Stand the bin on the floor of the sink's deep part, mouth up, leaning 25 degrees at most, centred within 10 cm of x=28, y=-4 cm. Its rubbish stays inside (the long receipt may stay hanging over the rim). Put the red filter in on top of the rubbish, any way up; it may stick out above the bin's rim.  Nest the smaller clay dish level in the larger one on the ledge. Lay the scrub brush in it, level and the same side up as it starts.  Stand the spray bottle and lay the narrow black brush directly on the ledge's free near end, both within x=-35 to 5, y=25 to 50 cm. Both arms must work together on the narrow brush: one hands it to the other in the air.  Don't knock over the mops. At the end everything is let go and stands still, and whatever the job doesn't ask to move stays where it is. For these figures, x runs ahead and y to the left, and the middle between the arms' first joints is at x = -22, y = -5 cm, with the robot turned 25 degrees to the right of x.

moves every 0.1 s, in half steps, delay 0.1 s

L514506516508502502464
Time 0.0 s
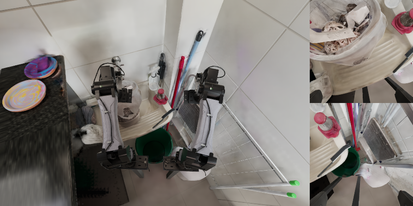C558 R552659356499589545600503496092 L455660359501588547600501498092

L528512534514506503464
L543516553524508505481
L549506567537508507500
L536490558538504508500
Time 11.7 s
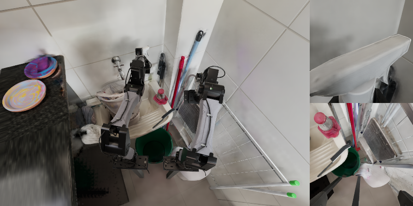C558 R552659356499589545600503496092 L478636413502508600600501497037

L464422402487518503490
L461420398490514502490
L457426398489512504490
L460450409488508505490
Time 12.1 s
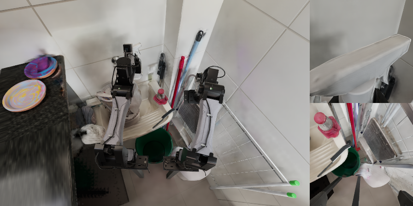C558 R552659356499589545600503496092 L470622401505507600600501495037

L464470420486506506490
L474490436484506505490
L473490437483504503490
L469484436486502502490
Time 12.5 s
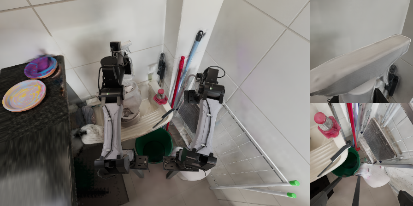C558 R552659356499589545600503496092 L460613390502508600600502497037

L472478435490500502490
L470472429492498503490
L471470428492498503490
L472476435491498500490
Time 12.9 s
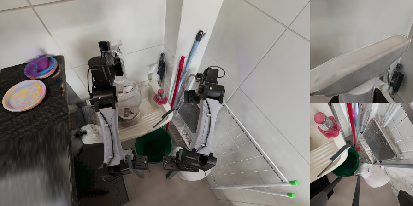C558 R552659356499589545600503496092 L452607382497510599600503503037

L472480435491496500490
L472484435489494499490
L477486439489494499490
L475482438489492499490
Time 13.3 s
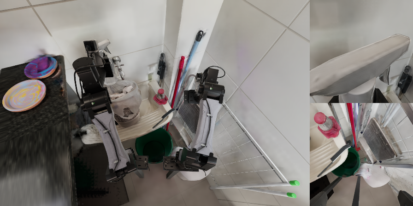C558 R552659356499589545600503496092 L442600373488509599599504512037

L472486439488492496490
L472494448487492496490
L466502456486490493490
L463510462482490491490
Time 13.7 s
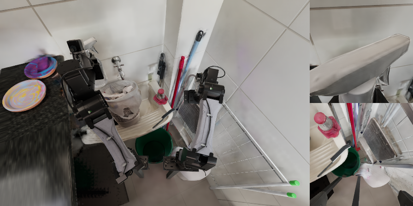C558 R552659356499589545600503496092 L435591361477506597597506523037

L461514465483490489490
L461510461486488488490
L463508457488486488490
L466508461488486488490
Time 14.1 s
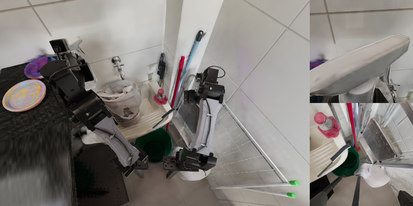C558 R552659356499589545600503496092 L426586353464507593593506536037

L462508459490484488490
L457512456491484487490
L455516460493484487490
L456520458493482487490
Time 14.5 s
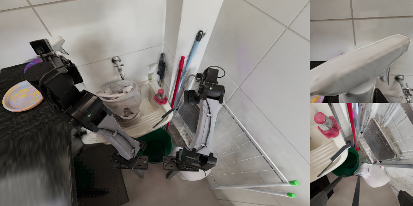C558 R552659356499589545600503496092 L418580343450505586586507550037

L455520455495482488490
L457518456495482488490
L455522451496480487490
L455528446496478485490
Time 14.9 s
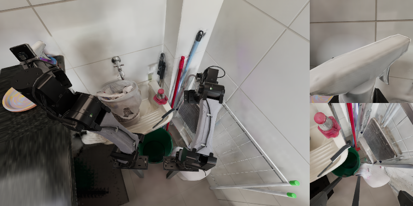C558 R552659356499589545600503496092 L409577331435502576576508565037

L458534450497480483490
L460536446497476483490
L462536441499474484490
L468536448500478482490
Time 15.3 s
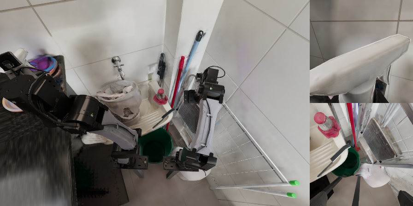C558 R552659356499589545600503496092 L403578321424503564564508576037

L470536443500476482490
L476534437499472484490
L481534448499478484490
L482538442500474482490
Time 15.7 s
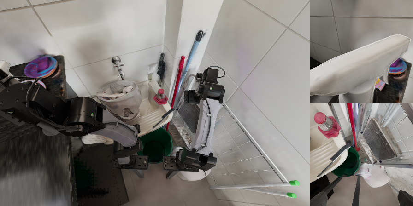C558 R552659356499589545600503496092 L398579310413504549550507587037

L485538432500470482490
L486536442502474483490
L489536437502470483490
L488536429504466484490
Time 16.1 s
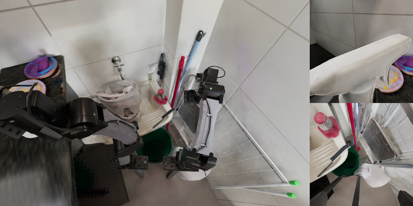C558 R552659356499589545600503496092 L396580299406506535535507593037

L491536437504470484490
L494534432504466484490
L499534426505464485490
L501532440505470485490
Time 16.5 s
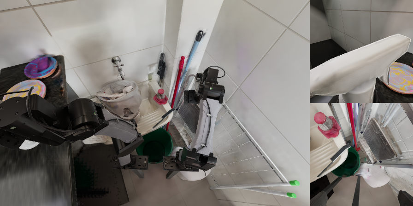C558 R552659356499589545600503496092 L395580289402507518518506598037

L504530433504466487490
L509530428506462487490
L513530411506454487490
L518530406508450488490
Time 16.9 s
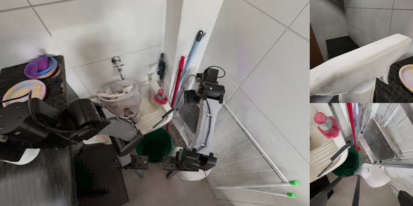C558 R552659356499589545600503496092 L396581277400508498499507600037

L524532411509450491490
L527536419509454491490
L520528441508464493490
L518518451505470498490
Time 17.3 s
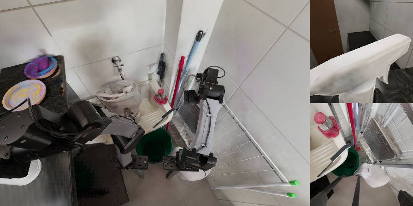C558 R552659356499589545600503496092 L400584263404512474474506596037

L512520457505476498490
L512522462505480498490
L508522475503486499490
L500524487503492499490
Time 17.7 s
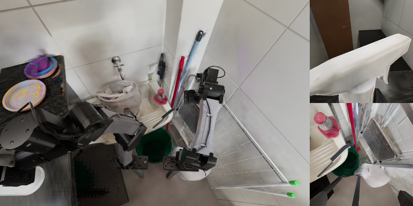C558 R552659356499589545600503496092 L403587257408513463463505593037

L498524495
L496520496
L495518497
L494518499
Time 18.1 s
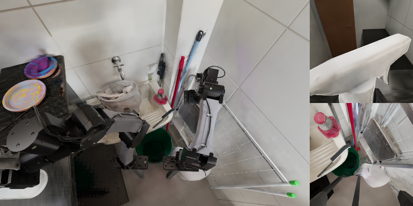C558 R552659356499589545600503496092 L403590255410513459459505591037

L493518501
L493518501
L492514503
L494510504
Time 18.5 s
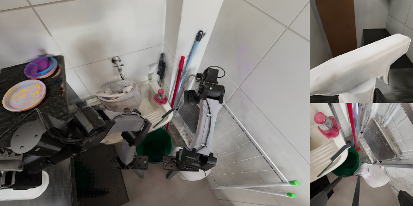C558 R552659356499589545600503496092 L403592255410513459459505591037

L492508503
L493510501
L495512502
L495512502
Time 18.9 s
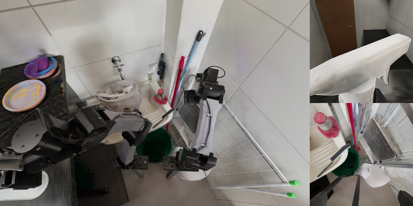C558 R552659356499589545600503496092 L403592255410512459459506591037

L495510502
L496508503
L497510501
L498508499
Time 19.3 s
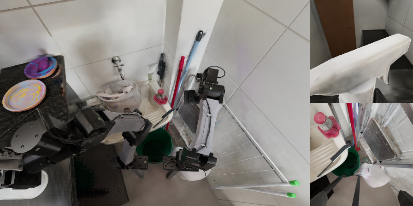C558 R552659356499589545600503496092 L403592255409512459460505591037

L500508500
L500508500
L500508500
L500508500
L500508500
L500508500
L500508500
L500508500
L500508500
R496506500499502502460 L500508500501502498521
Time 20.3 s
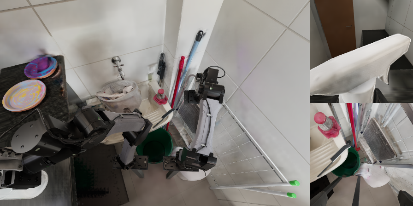C558 R552659356499589545600503496092 L403592255409512459460505591037

R493512501496504504460 L500508500501502498521
R487518503495506506460 L498506499501500498515
R487520504495506506478
R484526505492508507487 L514500507
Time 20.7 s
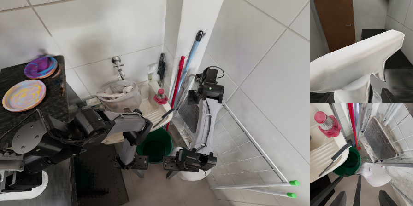C558 R551660356498590543600505495038 L403593255409513460460504591057

R486528506492510507500 L530500511
R485530508492512507500 L547498521
R484532510491514509500 L556496530
R483532512491514509500 L548494542497510496500
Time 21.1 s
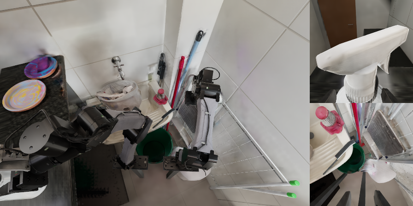C558 R547664356495592539599509492031 L407593255411513457457503590057

R485534513490516506500 L538494550496516496500
R483538512490518506500 L512498562490530493500
R481540511490518506500 L492506570487540489500
R482540509487520507500 L480508577486546488500
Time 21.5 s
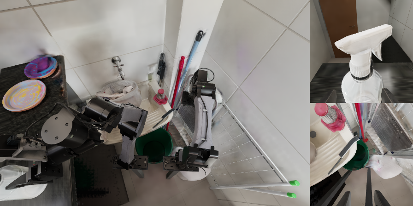C558 R543669356493594534598513487031 L414591260410512459460507591057

R483540512487520507500 L477506573483546489500
R483542512488520505500 L472510566483546489500
R482544509488520505500 L468514560484546488500
R480542508487522504500 L466518559482546487468
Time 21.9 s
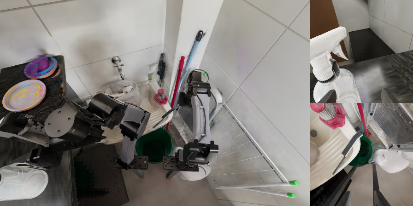C558 R539675357490595528596516479031 L412591273403512479481517597057

R481542511487522504500 L466522559482546487468
R481544511487522503500 L471526559479544488483
R480546508487522503500 L471528557478542487500
R481544506487522503500 L471530557477540488500
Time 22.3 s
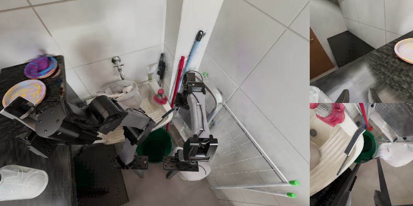C558 R535682358489597523594518470031 L408593286401515507510526596026

R481544506487522503500 L469534554476538486500
R481544506486522502500 L467536553475536488500
R479546507486522502500 L467538553472534488500
R479546507487522500500 L467538557471534490500
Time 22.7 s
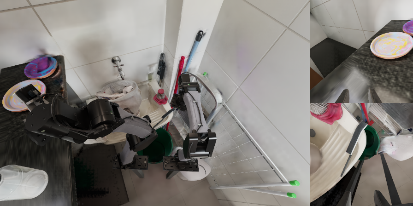C558 R531688358488598517590518461031 L405596299407521530536535586026

R479548503485522499500 L465540561469534491500
R479548503485522499500 L463542562468532493500
R481548502485522499500 L459542564467530495500
R490536502489518499500 L467534539473518496500
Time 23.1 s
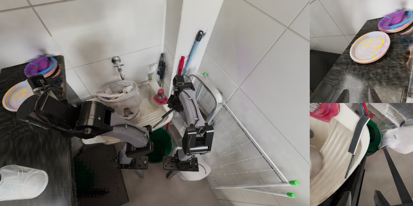C558 R527694359487599512587517453031 L403600312417527548556545570026

R489534499490516497500 L466532541472516497500
R487534500487516498500 L466532550470518501500
R486532497487514498500 L474526552475518501500
R487538496487514498500 L473522554473518505500
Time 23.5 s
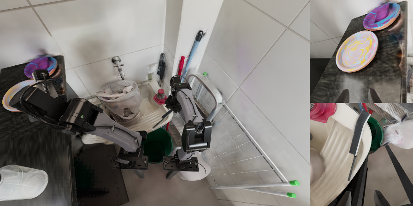C558 R524698360487599509583515446031 L398606321425536556566551555026

R487538496487516498500 L470522556471516508500
R487534496487514498500 L471520559473518509500
R484536496487514498500 L469522563472516511500
R485538495487514498500 L465518565471516514500
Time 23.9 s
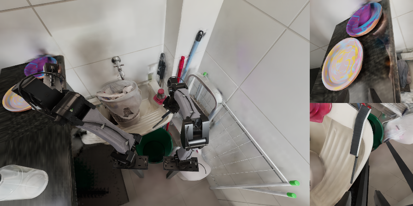C558 R521703361488599506579513441031 L396611333433543561572558538026

R484536492487514498500 L467512566474516516500
R484538492486514497500 L463512569472514520500
R484540492486514497500 L463512571474512521500
R484538492487512498500 L465506570476512522500
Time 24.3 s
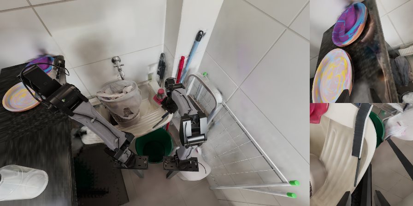C558 R519706361488599504577512437031 L394616343438549562574564523026

R485540490486514497500 L462506573477510524500
R483542489485514499500 L462508577476510526500
R485538490487512500500 L467506566479510523500
R484542488487512500500 L465504561481508524500
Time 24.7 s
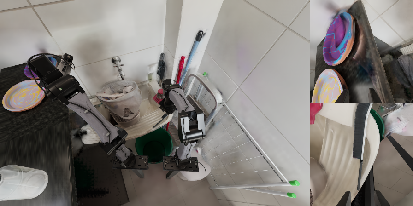C558 R516711362488599501573509432031 L392620355441553561571570508026

R484542488487512500500 L466500555484506523500
R486534488487510498500 L474494543490504520500
R488534488489508499500 L476494544490504520500
R491532487489508499500 L476498539491502518500
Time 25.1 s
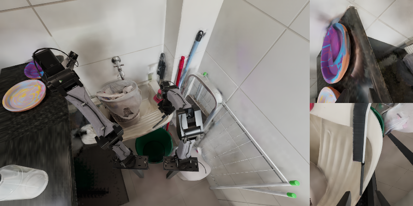C558 R514716362489599499570507429031 L389622362440554559566575498026

R492532485489506499500 L477498542491502518500
R492528485489504499500 L479498534493502514500
R493524483489504499500 L479496530496500513500
R495522484491504500500 L479492528496500513500
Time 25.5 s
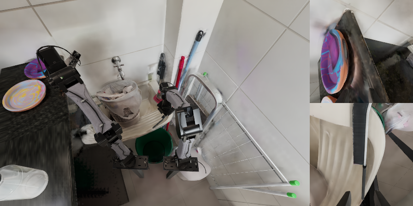C558 R514719362489599498569506428031 L388624366440554559563578493026

R495524482489504499500 L481492529496502512500
R494526481489504499500 L479496532496502512500
R494524481488504501500 L482502531495502511500
R494524481488502501500 L484502532495502511500
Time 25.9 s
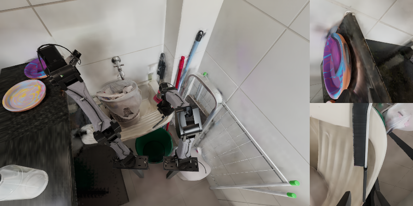C558 R513721363489599498568506427031 L387623369439553558560579491026

R495520482489502499500 L485500526496500509500
R495518482489502499500 L483498521498500508500
R496514480489502499500 L486494515500498509500
R496514480489502499500 L488492514501500507500
